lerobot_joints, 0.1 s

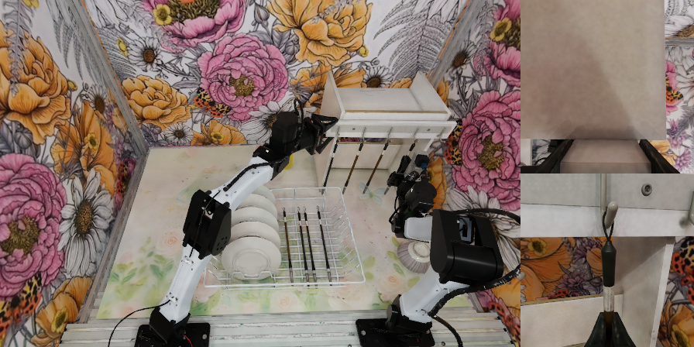R joints -14 98 36 70 -1 0, 451 -417 230, 96 -23 15, -23 -97 0, 7. L joints -38 133 125 8 26 -90, 492 -166 333, 44 -90 -1, 1 -1 100, 59. Camera -137 63 868, 65 -1 -76, -2 -100 -1
{"right_j1.pos": -14.2, "right_j2.pos": 98.0, "right_j3.pos": 36.3, "right_j4.pos": 70.3, "right_j5.pos": -1.0, "right_j6.pos": 0.3, "right_grip.pos": 7, "left_j1.pos": -37.7, "left_j2.pos": 133.5, "left_j3.pos": 125.2, "left_j4.pos": 7.7, "left_j5.pos": 26.5, "left_j6.pos": -90.4, "left_grip.pos": 64}

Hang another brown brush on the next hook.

{"right_j1.pos": -14.2, "right_j2.pos": 98.0, "right_j3.pos": 36.3, "right_j4.pos": 70.3, "right_j5.pos": -1.0, "right_j6.pos": 0.3, "right_grip.pos": 23, "left_j1.pos": -37.7, "left_j2.pos": 133.5, "left_j3.pos": 125.2, "left_j4.pos": 7.7, "left_j5.pos": 26.5, "left_j6.pos": -90.4, "left_grip.pos": 50}
